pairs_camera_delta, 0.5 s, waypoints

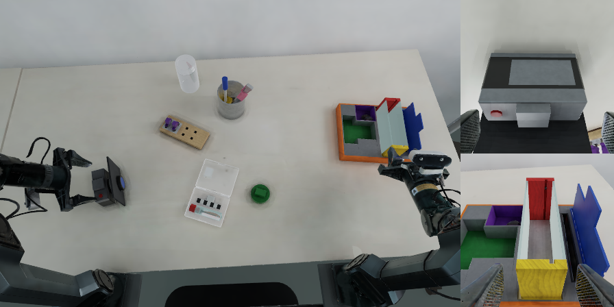R 465 -1 818, 7 -67 74, 100 7 -3, 58. L -380 75 810, 47 19 86, -28 -89 35, 98. Camera 860, -1 -39 -92

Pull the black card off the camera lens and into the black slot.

R: position x=+0 y=+0 z=+0 grip=+1 | L: position x=+20 y=+17 z=+39 rotation rx=-1.0 ry=+1.9 rz=-0.8 grip=+1
